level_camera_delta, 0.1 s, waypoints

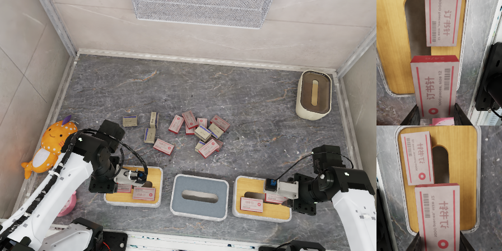R 307 795 165, -27 96 6, 21 0 98, 38. L -211 790 201, -1 100 -6, -3 -6 -100, 38. Camera 917, 2 89 45, 100 -2 0

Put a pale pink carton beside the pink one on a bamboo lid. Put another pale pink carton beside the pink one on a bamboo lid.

R510526474499497499484 L491528489500503501484
